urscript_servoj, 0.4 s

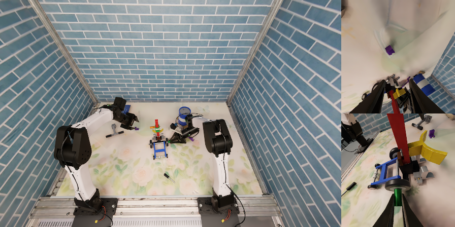R joints 13 131 87 -54 -61 -79, 347 -74 33, -26 84 -48, 94 12 -31, 15. L joints -10 116 91 -46 21 -79, 441 166 88, 24 -41 -88, 86 -33 39, 47. Camera -53 -58 801, 64 -1 -77, -1 -100 1
servoj([0.2257, 2.2892, 1.5156, -0.9341, -1.0614, -1.3762]) # right
rq_move(213) # right
servoj([-0.1707, 2.0236, 1.5843, -0.7957, 0.3657, -1.3743]) # left
rq_move(122) # left

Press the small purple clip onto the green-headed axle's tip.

rq_move(218) # right
servoj([-0.1592, 2.2146, 1.8560, -1.0677, 0.2805, -1.6547]) # left
rq_move(139) # left
